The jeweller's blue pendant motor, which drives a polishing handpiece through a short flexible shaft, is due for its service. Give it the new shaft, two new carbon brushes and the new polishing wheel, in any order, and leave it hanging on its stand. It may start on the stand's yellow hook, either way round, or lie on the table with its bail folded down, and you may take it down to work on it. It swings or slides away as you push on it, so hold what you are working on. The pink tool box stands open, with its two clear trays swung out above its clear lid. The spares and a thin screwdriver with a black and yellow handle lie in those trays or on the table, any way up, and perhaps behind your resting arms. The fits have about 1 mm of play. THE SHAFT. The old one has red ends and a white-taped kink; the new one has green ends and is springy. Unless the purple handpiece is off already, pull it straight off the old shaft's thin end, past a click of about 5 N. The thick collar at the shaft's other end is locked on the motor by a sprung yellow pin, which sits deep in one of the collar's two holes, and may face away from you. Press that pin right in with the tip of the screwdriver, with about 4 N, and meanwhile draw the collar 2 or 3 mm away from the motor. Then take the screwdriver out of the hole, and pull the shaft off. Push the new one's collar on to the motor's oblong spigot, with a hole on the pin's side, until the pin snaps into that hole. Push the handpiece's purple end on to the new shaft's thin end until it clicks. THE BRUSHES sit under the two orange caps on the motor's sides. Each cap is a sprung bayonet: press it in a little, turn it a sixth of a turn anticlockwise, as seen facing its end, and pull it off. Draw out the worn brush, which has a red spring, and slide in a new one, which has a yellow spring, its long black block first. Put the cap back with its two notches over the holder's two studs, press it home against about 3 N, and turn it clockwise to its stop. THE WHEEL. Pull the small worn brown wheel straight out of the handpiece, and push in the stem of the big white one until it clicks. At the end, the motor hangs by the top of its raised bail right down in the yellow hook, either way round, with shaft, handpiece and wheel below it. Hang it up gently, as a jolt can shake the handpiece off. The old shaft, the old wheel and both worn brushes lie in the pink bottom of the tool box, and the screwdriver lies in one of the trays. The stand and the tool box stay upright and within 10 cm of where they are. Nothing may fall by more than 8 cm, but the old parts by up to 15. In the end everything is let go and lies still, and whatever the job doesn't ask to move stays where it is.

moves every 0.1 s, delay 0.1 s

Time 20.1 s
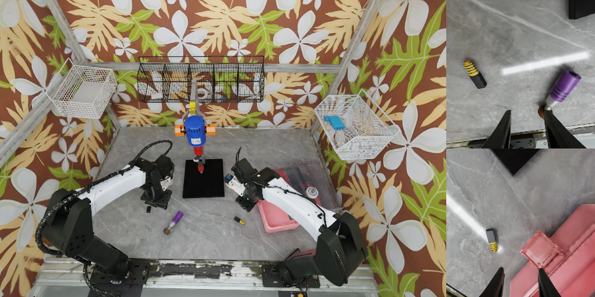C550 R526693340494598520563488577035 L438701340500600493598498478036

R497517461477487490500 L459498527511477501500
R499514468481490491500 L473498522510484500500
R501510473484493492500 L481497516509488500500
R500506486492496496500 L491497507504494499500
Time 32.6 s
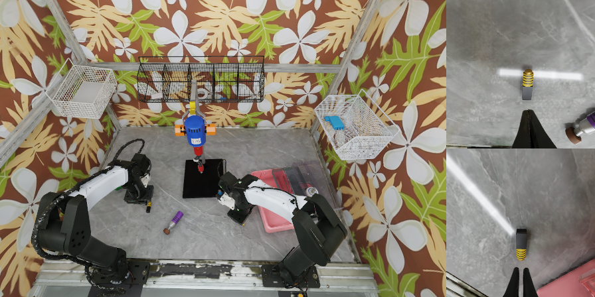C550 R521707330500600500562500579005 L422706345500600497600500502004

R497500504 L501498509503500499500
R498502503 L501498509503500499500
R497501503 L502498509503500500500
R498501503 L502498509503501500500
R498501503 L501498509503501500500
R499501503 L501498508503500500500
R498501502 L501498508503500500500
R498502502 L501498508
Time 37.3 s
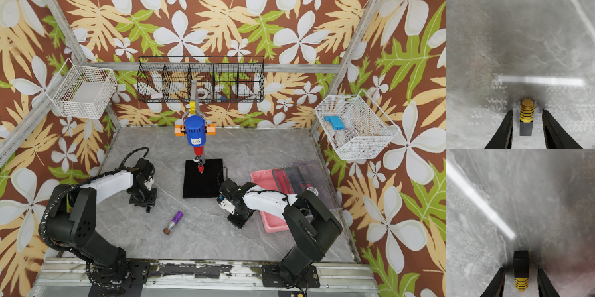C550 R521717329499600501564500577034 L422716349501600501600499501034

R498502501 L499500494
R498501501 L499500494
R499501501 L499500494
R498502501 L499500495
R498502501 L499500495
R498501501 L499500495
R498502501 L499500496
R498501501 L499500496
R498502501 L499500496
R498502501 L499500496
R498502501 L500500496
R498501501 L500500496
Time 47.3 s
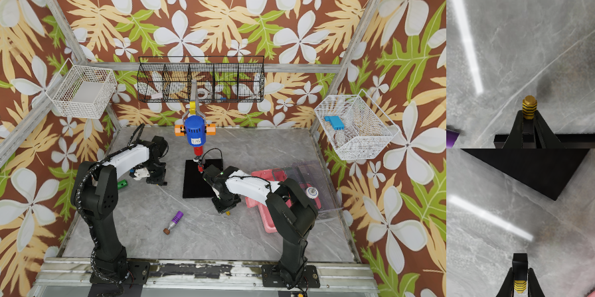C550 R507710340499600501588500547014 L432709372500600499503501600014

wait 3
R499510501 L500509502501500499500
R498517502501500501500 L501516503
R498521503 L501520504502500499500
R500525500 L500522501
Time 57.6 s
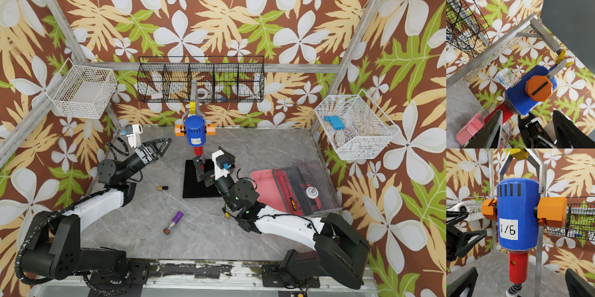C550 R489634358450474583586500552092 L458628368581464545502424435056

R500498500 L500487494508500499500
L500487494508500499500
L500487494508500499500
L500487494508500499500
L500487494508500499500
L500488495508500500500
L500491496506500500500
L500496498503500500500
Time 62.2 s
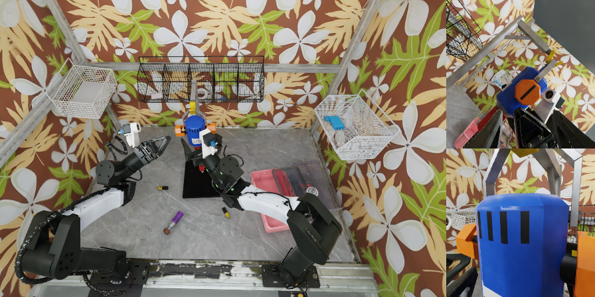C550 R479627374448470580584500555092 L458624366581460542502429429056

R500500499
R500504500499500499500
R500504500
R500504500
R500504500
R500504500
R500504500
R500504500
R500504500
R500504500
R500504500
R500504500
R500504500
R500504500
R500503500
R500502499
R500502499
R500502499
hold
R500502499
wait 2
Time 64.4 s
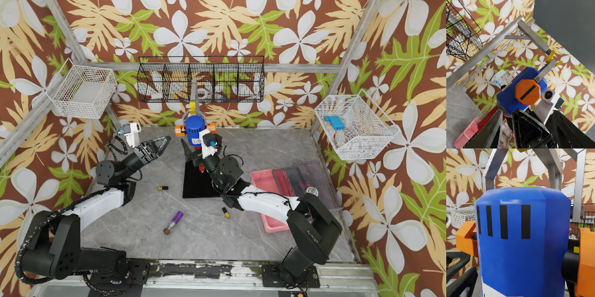C550 R478628374448471580584500555092 L458624366581460542502429429056

hold
hold
hold
R500499499500500501460
R500499500500500501460
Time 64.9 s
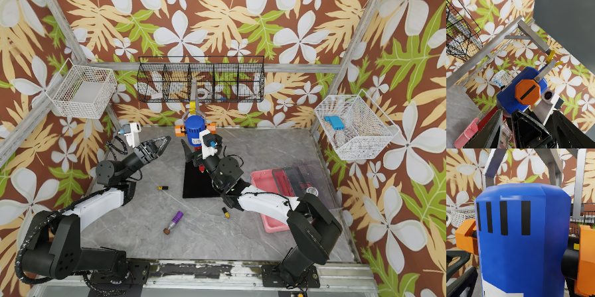C550 R478629374448471580584500555083 L458624366581460542502429429056

R500499500500500500476
R500499500501500500489
R499499500501500500489
R500499500500500500489
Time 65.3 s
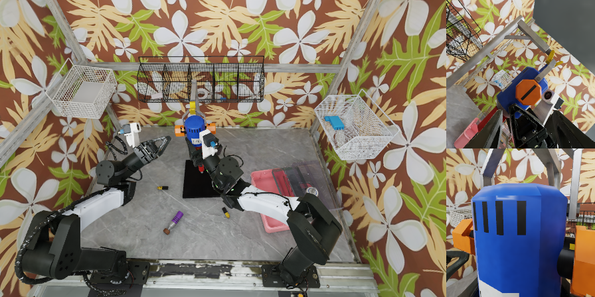C550 R479629374448471581584500554062 L458624366581460542502429429056

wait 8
L505494505500495498500
L510489510500490497500
L515488515499490497500
L513486518500491498500
L509484518501493499500
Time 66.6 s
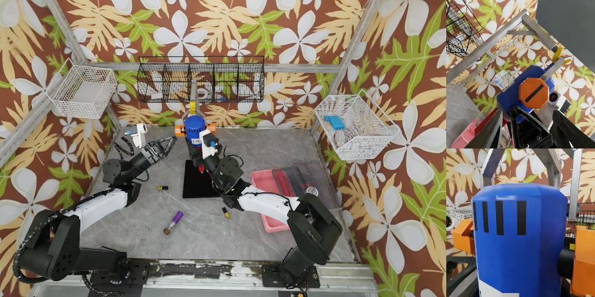C550 R479629374448471581584500554062 L463625367580460545502428431056

L507488518500495499500
L508490515500497499500
L510487511
L506485504502499499500
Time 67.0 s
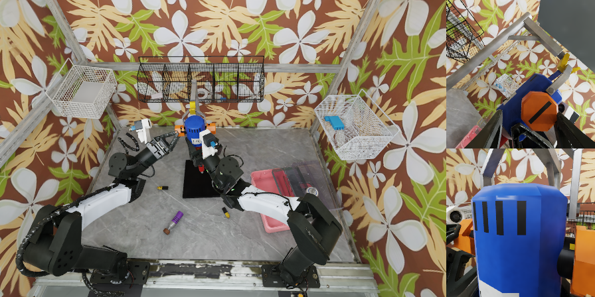C550 R479629374448471581584500554062 L468622371579460547504428431056

L501486500503499498500
L497489499503499498500
L497489500503499498500
L497489500503499498500
L497489500503499498500
L497489499503499498500
L497489500503499498500
L497489500502499498500
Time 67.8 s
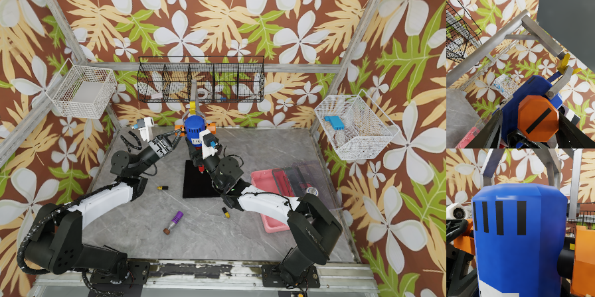C550 R479629374448471581584500554062 L469621371579460546504428431057

L497490500
L497490500
L497490500
L497490500
L497490500
L497491500
L498493499
L499495499
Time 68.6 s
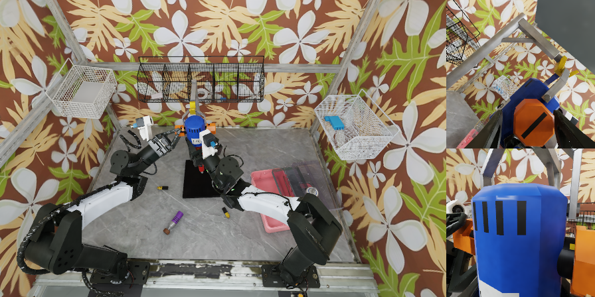C550 R479629374448471581584500554062 L469620371578459546504429430057

L499496499
L499496499
L499497499
L499497498
L499497498
L499497498
L499497498
L499497499
L499497499
L499497498
L499494496502500500500
L498491494503500499500
L498492494
L498492495
L499496497502500500500
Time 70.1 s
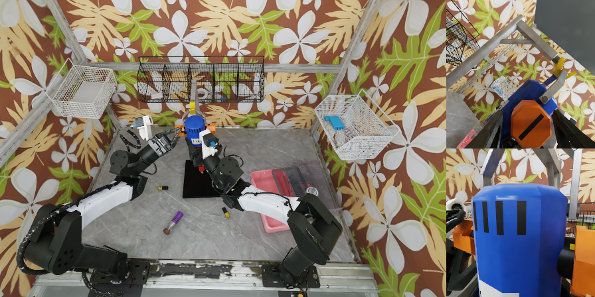C550 R479629374448472581584500554062 L469619371578458546503429430057

L500499500500500500500
L501501501
L501502501
L500501501
L500499500
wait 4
L500500500500500500468
L500500500500500500468
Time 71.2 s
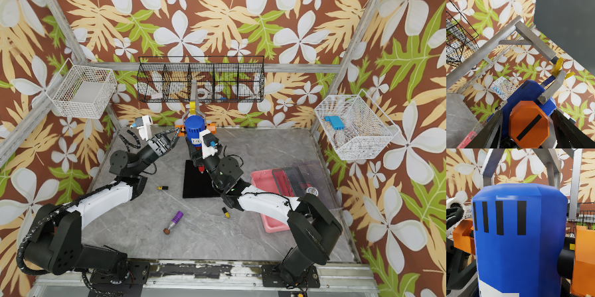C550 R479629374448472581584500554062 L469619371578457546503429429057

L500500500500500500482
L500500500500500500489
L500500500500500500489
L500500500500500500489
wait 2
R491504494500495499490 L505506499498503502490
R482509489500491497490 L511511498495505504490
R482509489500491497490 L510511500486505502490
R483508489500491497490 L510511501476505501490
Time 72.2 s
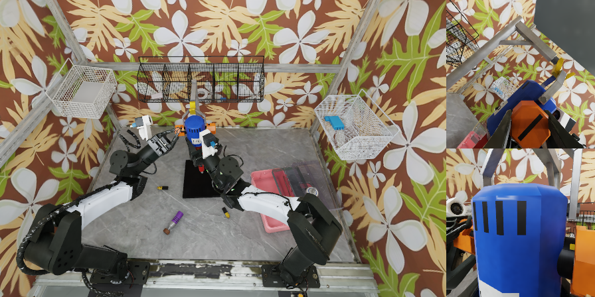C550 R479629374448472581584500554062 L469619371578458546503429430036

R483508489500491497490 L509512500468505500490
R483508490500491497490 L508513499463505500490
R483508490500492497490 L508513498462505499490
R483508490500492496490 L508513496462506499490
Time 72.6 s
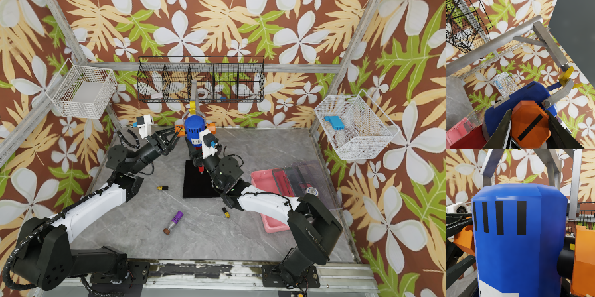C550 R479629374448472581584501554062 L469619371578470555502413450036

R483508490500492496490 L508512494463506498490
R483508490500492496490 L508511493463506498490
R483508490500492496490 L508510491463506498490
R483508490500492496490 L508509490463506497490
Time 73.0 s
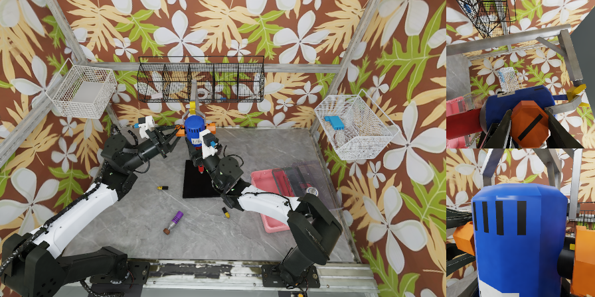C550 R479629374448472581584501554062 L469620371578488561499402482036

R484508490500492496490 L510512490462507498490
R485508491500493496490 L511515491462508498490
R486508491501493496490 L512512491464509497490
R486508492501493496490 L513509491466509496490
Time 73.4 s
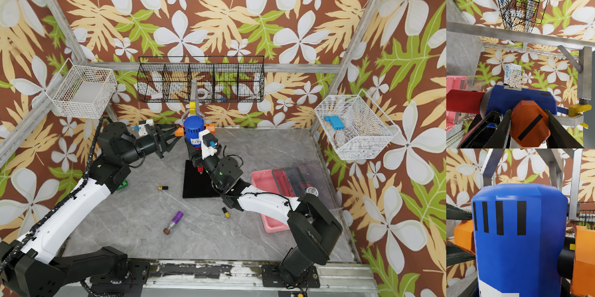C550 R478629374447472580583501555062 L468620371578506562498401512036

R486508492501493496490 L513504492474509496490
R486508492501493496490 L513499493482509496490
R487508492502494496490 L513498493488509495490
R487508492502494494490 L513497492492509494490
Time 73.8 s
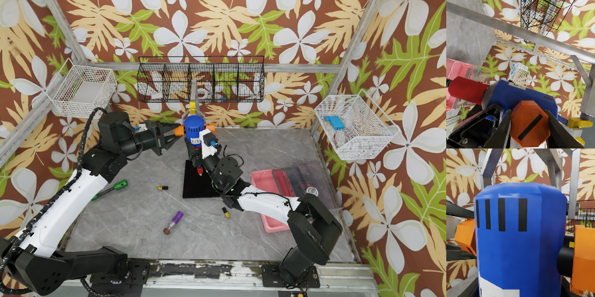C550 R478629374447472580583504556062 L468620371578521559499406535036

R496503497503499496490 L506493496502504495490
R505499503503503498490 L500490499511500496490
R511496506504506499490 L496491501513498497490
R516494508503508501490 L492491503515496497490
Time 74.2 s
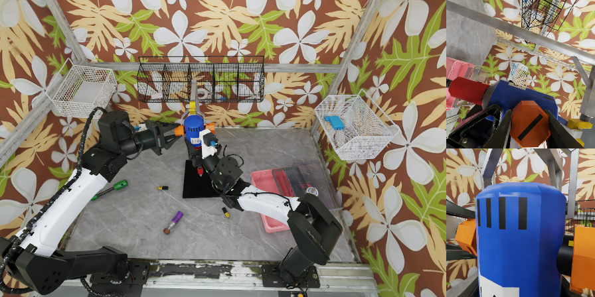C550 R478629374447472580583503556062 L468620371578520559498406535036

R516494508503508502490 L493490502514498498490
R515494508502507502490 L496490500514501499490
R515494508502507502490 L496491499514502500490
R515494508502507503490 L496491498514502500490
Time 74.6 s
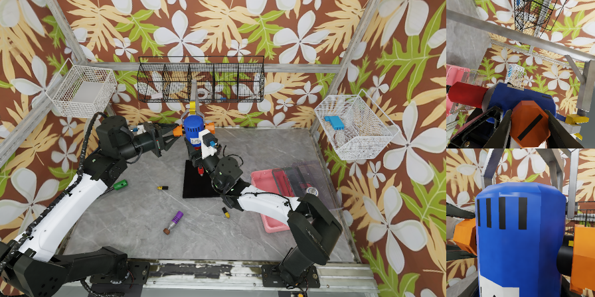C550 R478629374447472580583502555062 L467620371577515562496404528036

R515494508502507503490 L496493498512502500490
R515494508502507503490 L496495498510501500490
R515495508501507503490 L496499499502501500490
R515495508501507504490 L495504500493501500490
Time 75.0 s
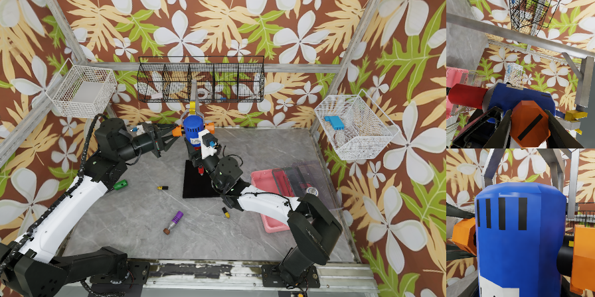C550 R478628374447472580583500555062 L467620371578512561496403524036

R515495508501506504490 L494503500490501500490
R515495508501507504490 L494503500488501499490
R513496507501506503490 L497501500492502499490
R511497506501505503490 L498498500496503499490
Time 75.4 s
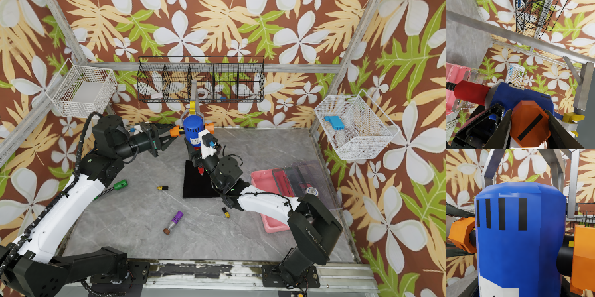C550 R478628374447472580583500555062 L464620371577517561496405531036

R507498504501503502490 L501497497504504499490
R504500502500501501490 L503498493510506500490
R504500502 L502502497508504500490
R504500502 L501504499504502501490
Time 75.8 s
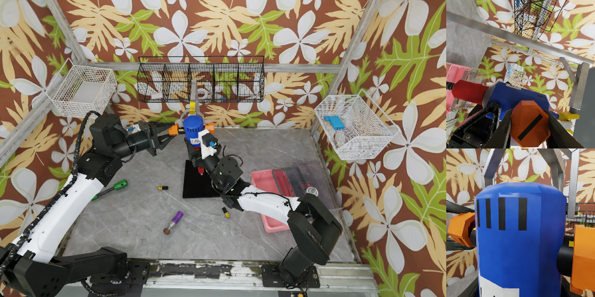C550 R478628374447472580583500555062 L464619371578515561495405530036

R504500502
R504500502 L501502500
R504500502 L501502500
R504500502 L501502500
R504500502 L501502500
R504500502 L501502500
R503500502 L501502500
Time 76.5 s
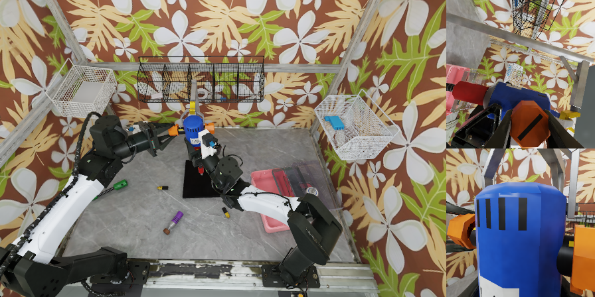C550 R478628374447472580583500555062 L464620371578514561496404528036

R503500502 L501502500
R503500502 L501502500
R503500502 L501503500
R503500502 L501503500
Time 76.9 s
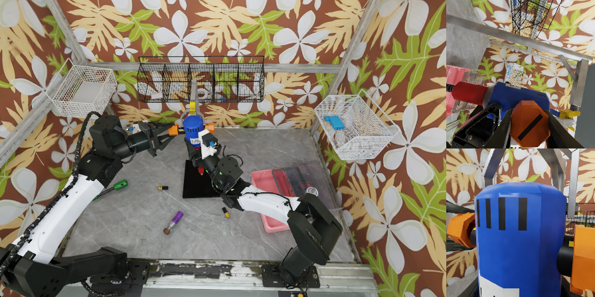C550 R478628374447472580583500555062 L464619371578514561496404527036

R503500502 L500504500
R503500502 L500504500
R503500502 L492510496497501501490
R503500502 L484515492496502502490
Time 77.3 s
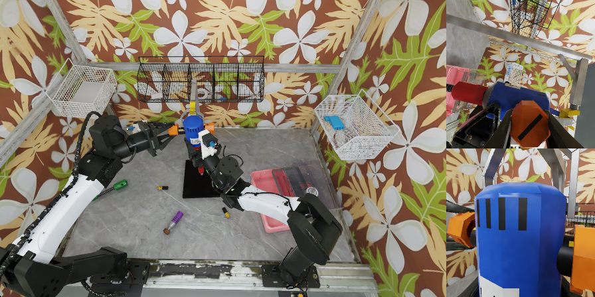C550 R478628374447472580583500556062 L464619371578513561496404526036

R503500502 L479518494497500504490
R503500502 L480517495498498506490
R502500501 L481530504498494514490
R502500501 L479547515496489521490
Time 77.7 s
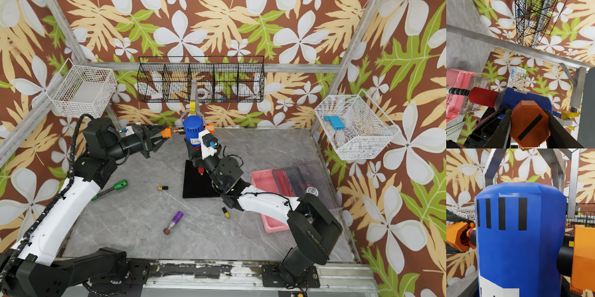C550 R478628373447471580583500556062 L457623371576516563499404526036

R502500501 L477567521494487529490
R502500502 L476581524492487536490
R502500501 L475591525491489541490
R502500501 L473592523491492545490
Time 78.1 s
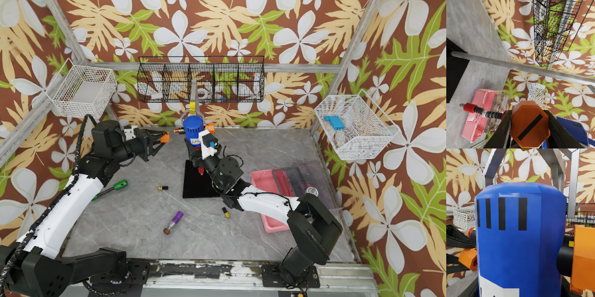C550 R478628373447471580583500556062 L451638378563535570521406528036

R502500501 L472592519491495548490
R502500502 L471590517491498550490
R502500502 L469589514490501552490
R502500502 L467587513489504553490
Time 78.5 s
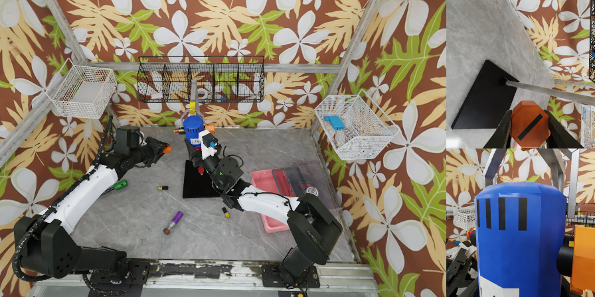C550 R478628373447471580583500556062 L445663385540561569557425534036

R502500501 L469575519493505551490
L471562525496506549490
L475553523497507544490
L477545520496507540490
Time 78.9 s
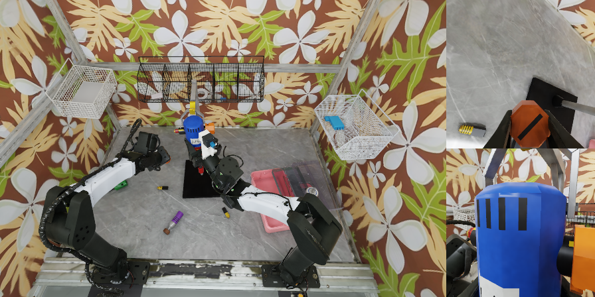C550 R478628373447471580583500556062 L438687392512578562587462532036

L481535515496506534490
L484528512496505529490
L488520508497504521490
L490515505497502516490
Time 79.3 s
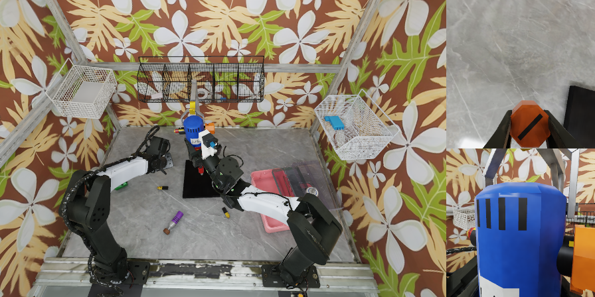C550 R478628373447471580583500556062 L434701396493581558596491525036

L493509499497500509490
L496506495497499505490
L498503495497499503490
L498503495497499503490
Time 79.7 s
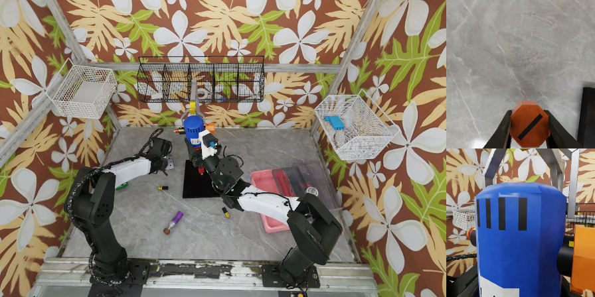C550 R478628374447471580583500555062 L433704397489581557597497522036

L498503495497499503490
L498503495498499503490
L498503495498498503490
L498503494497498503490
L498504494497498503490
L498504494497498503490
L497504494497498503490
L497504494497498503490
L497504494497498503490
L498504494497498503490
L497504494497498503490
L498514496498498502490
L498523497499498502490
L498525497
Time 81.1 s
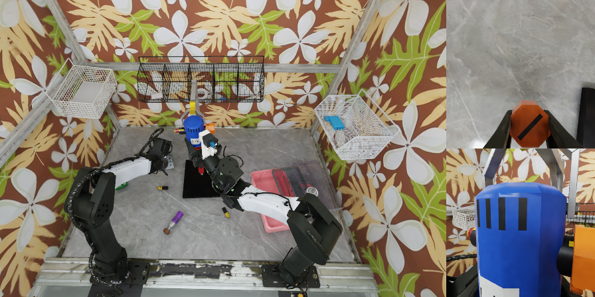C550 R478629374447471580583500555062 L434704397490581558598497522036

L497529495498498503490
L497525495498498502490
L497521496498498502490
L497517495498498502490
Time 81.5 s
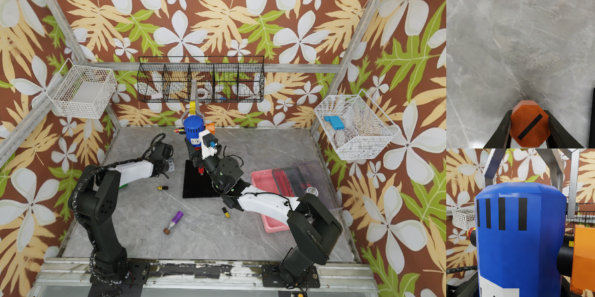C550 R478629374447471580583500555062 L433710397489581558598497522036

L497516494497498503490
L496517492497498503490
L496518491496498503490
L496514491496498503490
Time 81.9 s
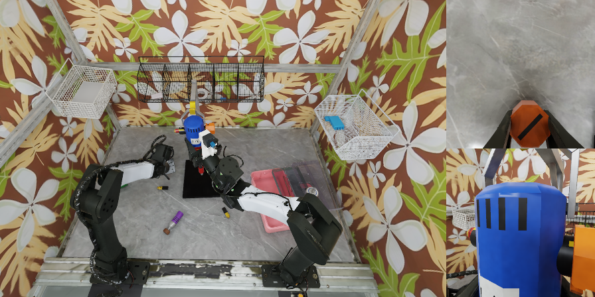C550 R478629374447471580583500555062 L434712397490580558598497522036

L496507492496498503490
L496505493497498503490
L497505493497498503490
L496505493497498503490
L496505493497498503490
L497505493497498503490
L496505493497498503490
L496505493497498503490
L496505493497498503490
L496505493497498503490
L496505493497498503490
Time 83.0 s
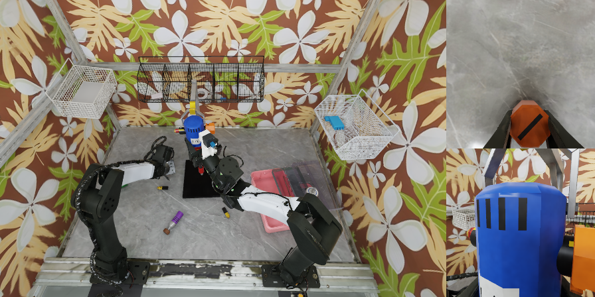C550 R478629374447471580583500555062 L434713397489581558598497522036

L497505493497498502490
L498505494497499502490
L498504496
L498503497
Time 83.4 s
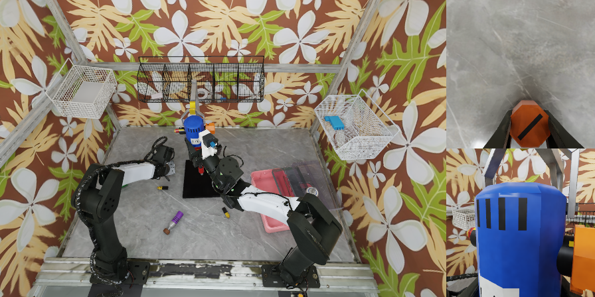C550 R478629374447471580583500555062 L433714396487581557597500522036

L499503498
L499503498
L499502498
L499502498
L499502499
L499502499
L499502499
L499502499
L499502499
L499502499
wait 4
L500501500500499500521
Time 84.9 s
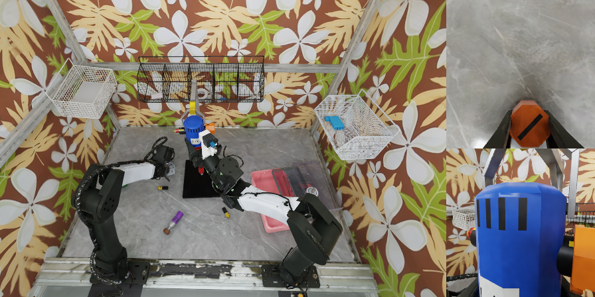C550 R478629374447471580583500555062 L433714395487582556597500523036

L500502500499499500521
L500501500500500500515
hold
L501497502
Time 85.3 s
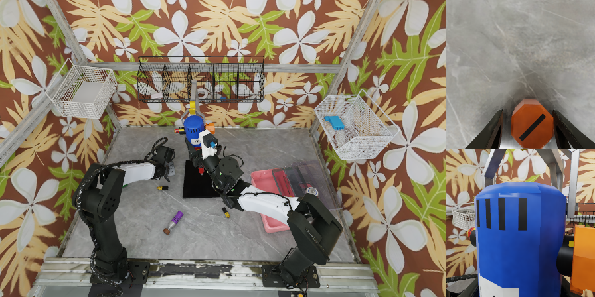C550 R478629374447471580583500555062 L432715395486582555597501524055

L501497501
L501498500500500499500
L500499499
L500485495499499500500
L500470492
L503458492500502500500
L507446496503505500500
